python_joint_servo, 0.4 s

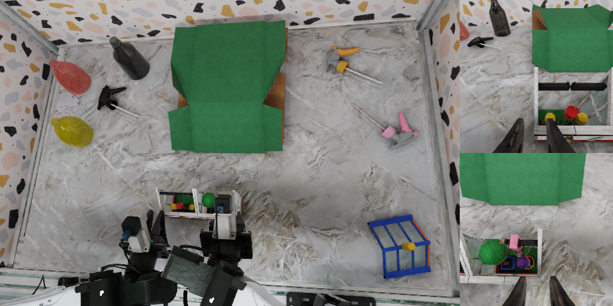R joints 70 76 52 -46 42 63, 199 -88 134, 72 0 -69, -1 -100 -1, 26. L joints -78 75 34 -21 -63 -59, 197 94 126, 92 -2 -39, -3 -100 0, 23. Camera 146 -210 844, 27 18 -95, 4 -98 -17
right.servo_j([1.218, 1.326, 0.906, -0.808, 0.734, 1.096])
right.gripper.move(0.026)
left.servo_j([-1.353, 1.315, 0.595, -0.369, -1.100, -1.028])
left.gripper.move(0.023)

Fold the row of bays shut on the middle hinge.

right.servo_j([1.212, 1.332, 0.920, -0.817, 0.763, 1.090])
right.gripper.move(0.025)
